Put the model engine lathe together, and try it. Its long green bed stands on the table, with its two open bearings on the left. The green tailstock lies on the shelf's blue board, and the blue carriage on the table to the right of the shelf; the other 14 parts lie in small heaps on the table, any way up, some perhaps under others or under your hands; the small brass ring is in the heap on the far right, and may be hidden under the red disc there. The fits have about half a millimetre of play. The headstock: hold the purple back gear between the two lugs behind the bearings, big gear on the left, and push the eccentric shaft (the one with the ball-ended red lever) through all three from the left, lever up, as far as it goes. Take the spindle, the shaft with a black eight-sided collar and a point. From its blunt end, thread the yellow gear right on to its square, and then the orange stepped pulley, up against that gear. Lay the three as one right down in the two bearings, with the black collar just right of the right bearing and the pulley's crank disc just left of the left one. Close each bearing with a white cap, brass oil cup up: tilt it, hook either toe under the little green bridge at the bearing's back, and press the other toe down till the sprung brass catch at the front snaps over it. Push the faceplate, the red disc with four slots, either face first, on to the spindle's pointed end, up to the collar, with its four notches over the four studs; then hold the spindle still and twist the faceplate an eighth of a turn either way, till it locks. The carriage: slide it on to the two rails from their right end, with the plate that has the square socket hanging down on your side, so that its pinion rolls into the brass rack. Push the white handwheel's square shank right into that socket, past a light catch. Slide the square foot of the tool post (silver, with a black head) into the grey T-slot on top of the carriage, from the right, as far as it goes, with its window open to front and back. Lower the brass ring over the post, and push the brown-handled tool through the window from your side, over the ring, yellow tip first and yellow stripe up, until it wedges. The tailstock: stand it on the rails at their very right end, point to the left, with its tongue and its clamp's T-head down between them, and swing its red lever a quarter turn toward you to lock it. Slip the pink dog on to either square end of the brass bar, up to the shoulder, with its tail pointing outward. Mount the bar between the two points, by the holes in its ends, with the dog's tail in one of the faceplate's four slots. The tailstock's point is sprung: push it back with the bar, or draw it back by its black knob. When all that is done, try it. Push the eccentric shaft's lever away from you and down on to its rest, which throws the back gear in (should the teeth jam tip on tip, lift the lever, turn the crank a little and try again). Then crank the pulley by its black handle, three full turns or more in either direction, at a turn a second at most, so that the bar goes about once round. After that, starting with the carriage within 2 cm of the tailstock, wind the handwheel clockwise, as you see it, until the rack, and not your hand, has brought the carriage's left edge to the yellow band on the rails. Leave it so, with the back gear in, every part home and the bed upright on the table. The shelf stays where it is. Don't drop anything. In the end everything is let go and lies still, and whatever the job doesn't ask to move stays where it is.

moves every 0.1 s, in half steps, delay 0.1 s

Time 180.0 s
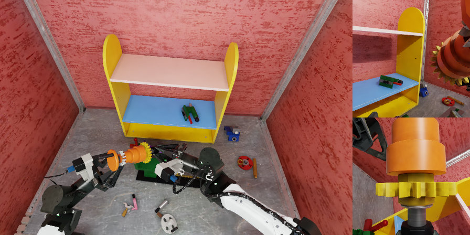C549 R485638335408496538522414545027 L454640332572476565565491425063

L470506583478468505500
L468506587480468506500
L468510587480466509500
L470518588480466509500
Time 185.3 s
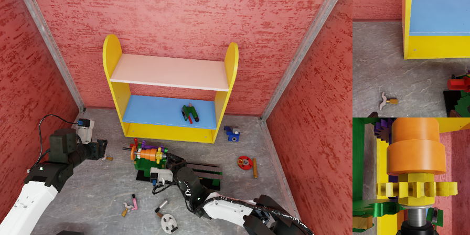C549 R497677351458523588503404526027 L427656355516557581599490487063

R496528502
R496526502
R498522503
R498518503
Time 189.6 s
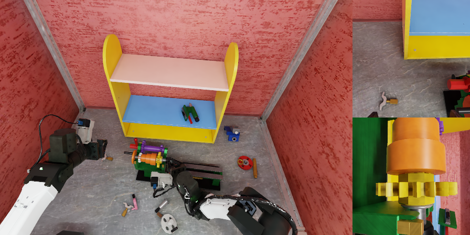C549 R497685351458523588502404527027 L427656355516557581599490487063

R499476502
R499480502
R501484503
R500486504505502503490
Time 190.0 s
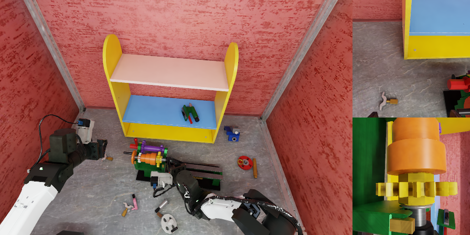C549 R497684350458525587501404528027 L427656355516557581599490487063

R500488504505502503490
R498488503505502503490
R498488503
R499488502
R501490503
R501490503
R501492503
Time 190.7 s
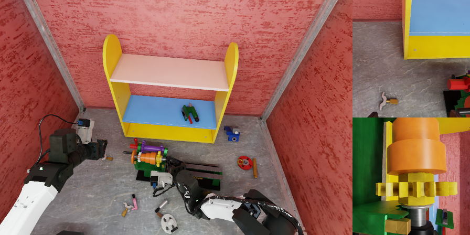C549 R497682351458523588502404527027 L427656355516557581599490487063

R501496503
hold
hold
hold
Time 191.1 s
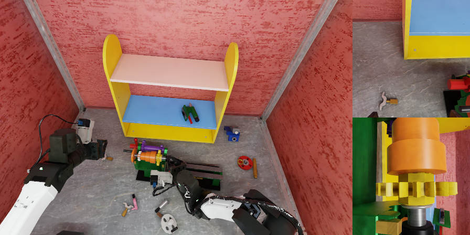C549 R497681351458522588503403525027 L427656355516557581599490487063

R498504499
R500504500
R500504500
R500504500
R498504499
R500504500
R498504496
R493504493496500500490
R494508494
R494514494
R497524493
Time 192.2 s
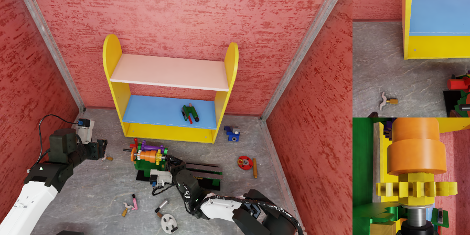C549 R497681351458521588504403525027 L427656355516557581599490487063

R499530494
R500530496
R503528495
R505524496
R508524495
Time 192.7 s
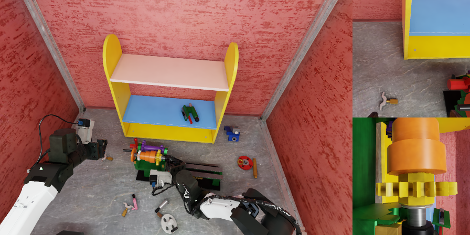C549 R497681351458521588503403525027 L427656355516557581599490487063

R509524494
R507526493
R508526491496500500490
R510528492
R506532490
R505538489494500498490
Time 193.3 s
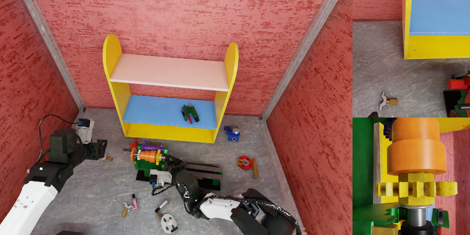C549 R496681351458520589504403524027 L427656355516557581599490487063

R503546488493498496490
R505550489492500495490
R506548490492500495490
R508544488492500495490
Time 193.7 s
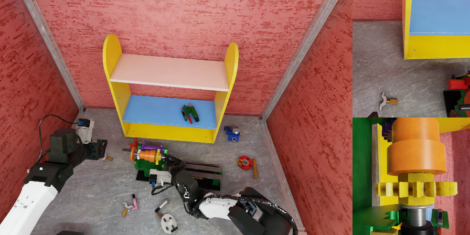C549 R496682352458519589505403523027 L427656355516557581599490487063

R508540488492500495490
R510540488492500495490
R509540487492500495490
R509540487492500495490
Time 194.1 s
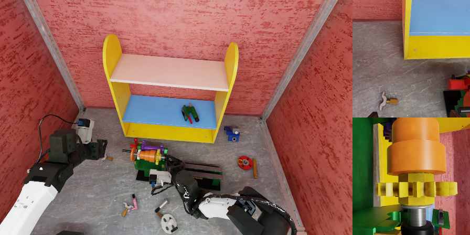C549 R496682352458519589505403523027 L427656355516557581599490487063

R508538488492500495490
R507532493492500495490
R508530495493500493490
R507528497493500493490
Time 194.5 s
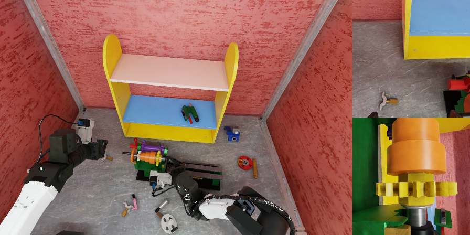C549 R496683351458519589506403524027 L427656355516557581599490487063

R507528497493500493490
R507528497493500493490
R505528496493500493490
R504526498494500491490
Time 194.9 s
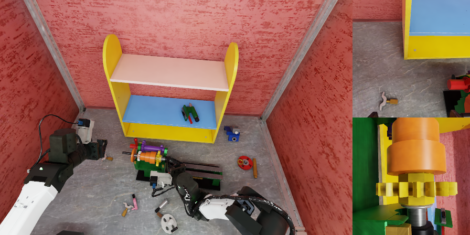C549 R496683351458518589507403523027 L427656355516557581599490487063

R502526497494500491490
R504526498494500491490
R504526498494500491490
R504524498494500491490
R502524497494500491490
R502524497494500491490
R504524498494500491490
R504524498494500491490
R504524498494500491490
R504524498494500491490
R504524498494500491490
R504518498494500491490
R502510497494500491490
R502504497494500491490
R503500495494500491490
R503494495494500491490
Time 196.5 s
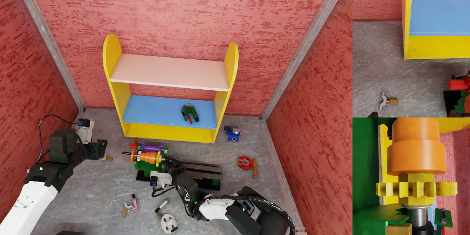C549 R496683351458519589507403524027 L427656355516557581599490487063

R503488495494500491490
R503488495495500492490
R503488495
R499484497
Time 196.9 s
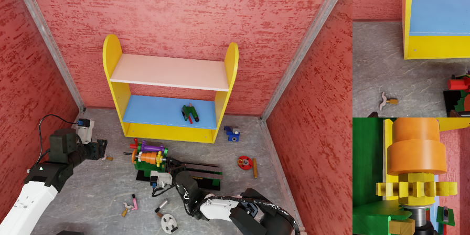C549 R497685350459525588501404528027 L427656355516557581599490487063

R498472499
R498470499
R498470499
R498472499505500503490
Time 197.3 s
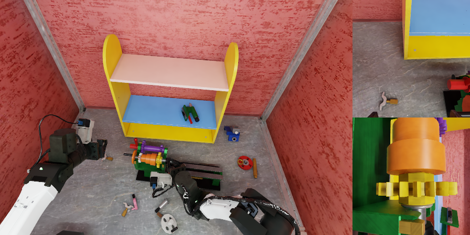C549 R497685350460526588501404529027 L427656355516557581599490487063

R498472499507500504490
R498472499507500504490
R498472499507500504490
R498472499507500504490
R498472499507500504490
R498472499507500504490
R496468500508500505490
R493462500510500506490
R493468500510500506490
R493472500510500506490
R494478501510500506490
R494482501510500506490
R496482502510500506490
R499482502510500506490
R501482503510500506490
R502482504510500506490
R503484502510500506490
R503484502510500506490
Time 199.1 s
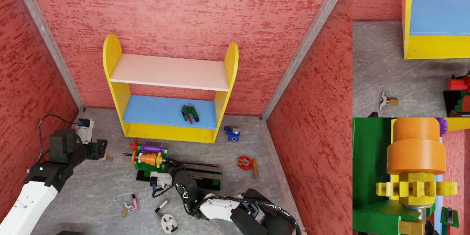C549 R497685350460526588501404529027 L427656355516557581599490487063

R504484500510500506490
R506486502508500505490
R507486500508500505490
R507486500508500505490
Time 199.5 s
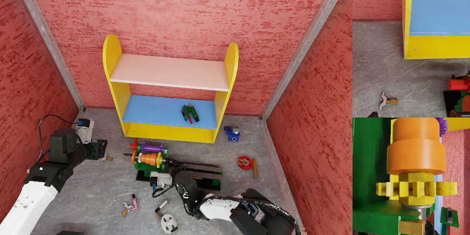C549 R497685350459526588501404529027 L427656355516557581599490487063

R504490498508498505490
R499494497508498505490
R498498496508498505490
R495502497508498505490
R498502499507500504490
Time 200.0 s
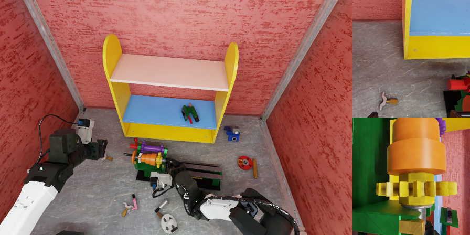C549 R497685350459524588502404528027 L427656355516557581599490487063

R500500500505500503490
R498498499505500503490
hold
R500494500
R500490500502500501490
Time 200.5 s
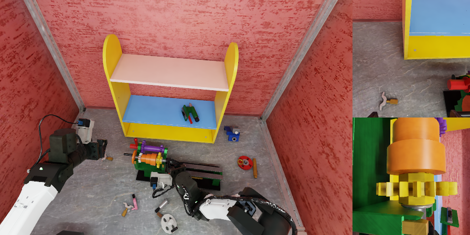C549 R497686350459524588503404528027 L427656355516557581599490487063

R500490500502500501520
R500490500502500501520
R500490500502500501518
R496476502506500506500
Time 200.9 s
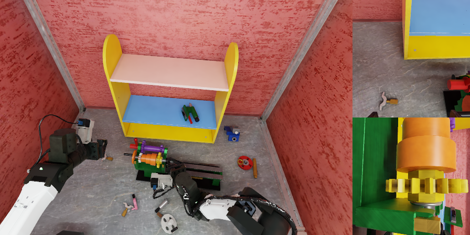C549 R498688350460527587500405530046 L427656355516557581599490487063

R495472504507500507500
R495472504507500507500
R495474504507500507500
R495474504507500507500
R493476503507500507500
R493478503506500506500
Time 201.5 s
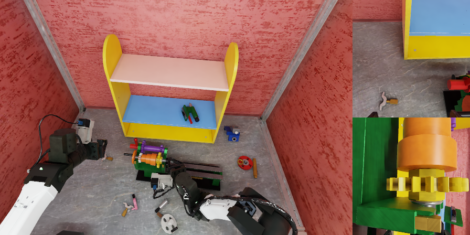C549 R498687350460526588501404529046 L427656355516557581599490487063

R493482503506500506500
R496486502
R496490502
R496494502
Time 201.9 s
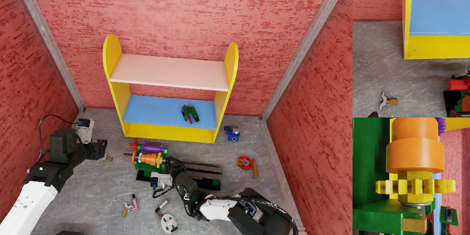C549 R497685350459523588503404527046 L427656355516557581599490487063

hold
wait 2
R506494487 L510508495498516506500
R514490471 L523514491496530514500
R522488455 L513528494490540522500
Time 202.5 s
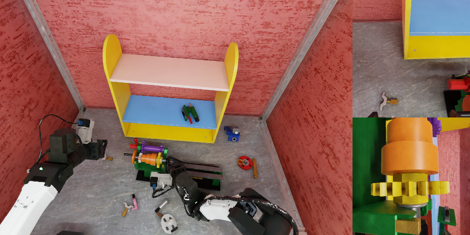C549 R497682349459521589505403525046 L427656355518557580598492484063

R533498445 L503542499484546528500
R528508463 L492554505478548531500
R522522481493504496500 L493554503477552533500
R517540492491504492500 L498552499477554533500
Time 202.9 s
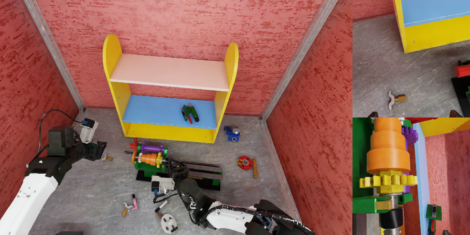C549 R499676343457516589508403522046 L425662358523565572594504467063

R515546491489502491500 L498550496478556531500
R514546493489502491500 L498550496476556530509
R513544491489502491500 L496552495474556529509
R509538494491500492500 L497552493473556530505
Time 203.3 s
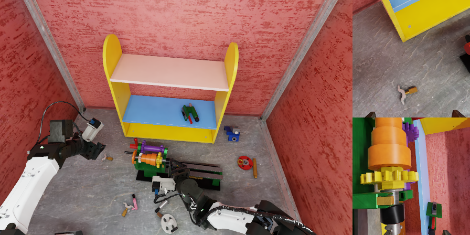C549 R500678343459518589507403523046 L422668361526576560583514446072

R505528496494500494500 L495554490472554529500
R504520498 L494554487472554529500
R500514500 L493554486470552528500
R500506500 L491556485470552528500
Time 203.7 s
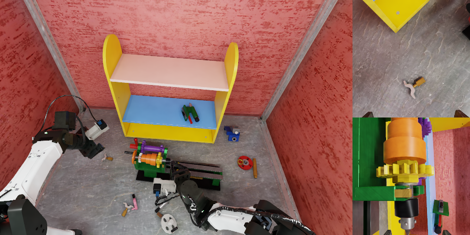C549 R501682342459522589504403525046 L421674364526584547565520427072

L486556484469550530500
L485556483468550532500
L485556483466550531500
L486556481466552531500
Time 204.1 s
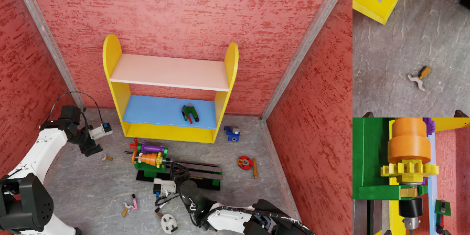C549 R501682342459522589504403526046 L417680367521592534544522413072

L485556479466552531500
L486556477463552531500
L491554477463552531500
L491552477463550531500
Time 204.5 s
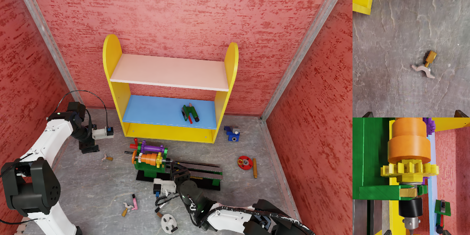C549 R501682342459522589504403526046 L414686371512597522520519404072

L491548473464546527500
L492542469466538523500
L497536467470528517500
L504532467472522510500
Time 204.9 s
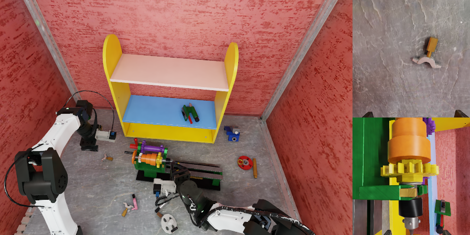C549 R501682342459522589504403526046 L412691373502599513501513401072

L508528472474518507500
L511528476475516505500
L512530474475514505500
L512528470475512503500
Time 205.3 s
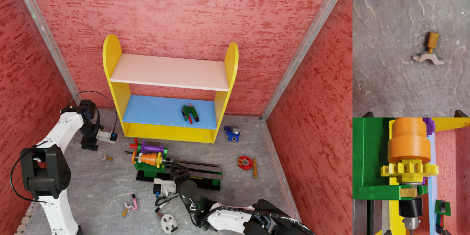C549 R501682342459522589504403526046 L412693375499599511494511401072

L512524467476508501500
L509520463478506500500
L510518462478506500500
L510518462478506500500
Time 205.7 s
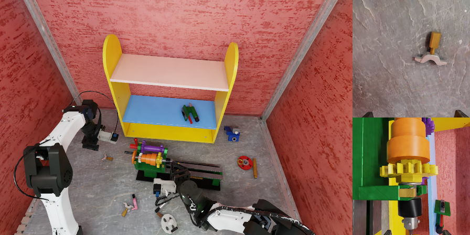C549 R501682342459522589504403526046 L412694375498599510493510401072

L510518462478506500500
L509516463479504499500
L505514470484502499500
L502506478489500498500
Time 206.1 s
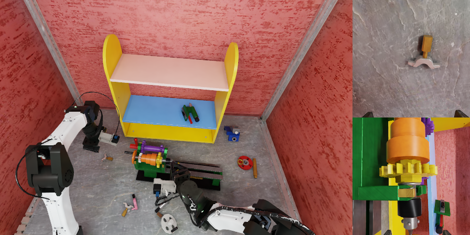C549 R501682342459522589504403525046 L413695373498600505491505401072

L501502487494500498500
L502500494
hold
hold
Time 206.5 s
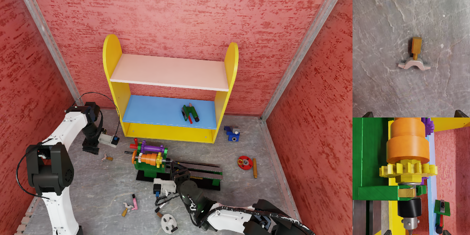C549 R501682342459522589504403525046 L413696370498600501490501400072

hold
hold
hold
hold
hold
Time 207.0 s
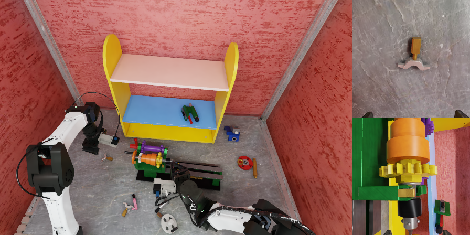C549 R501682342459522589504403525046 L413696371499600501490501401072

hold
L499506521510504499500
L498510539518510502500
L498538537516514501500
L498566522509516501500
L499590502499514502500
L499590497496512502500
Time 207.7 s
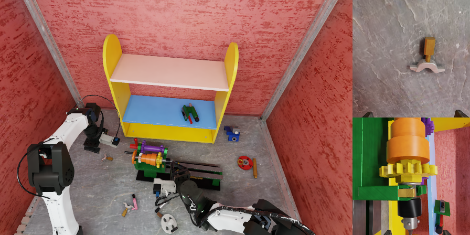C549 R501682342459522589504403525046 L413703374498600505483505402072

L500566500499508502500
L498550496499504502500
L498540489497502501500
L499540480494502501500
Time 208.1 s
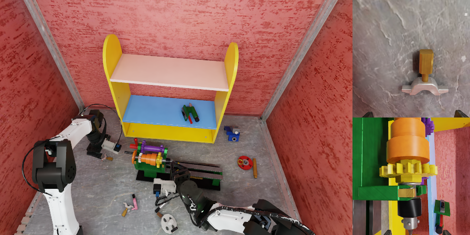C549 R501682342459522589504403525046 L413711373499600504481504402072

L500538478493500500500
L499532480493500500500
L499528487
L499528490
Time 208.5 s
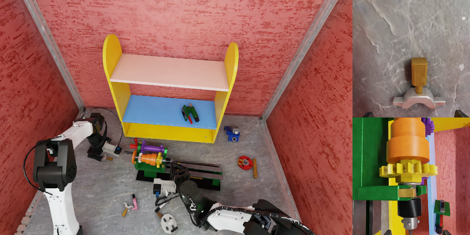C549 R501682342459522589504403525046 L413715372499600502480501402072

L499530490
L498530489
L498528489
L498524492
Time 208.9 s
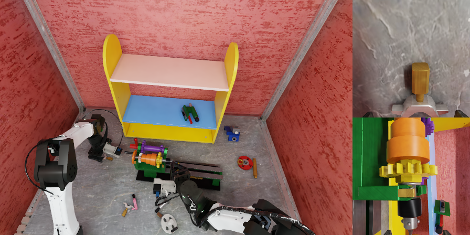C549 R501682342459522589504403525046 L413717372499600501480501402072

L498520492
L498516489
L498514489
L499514487
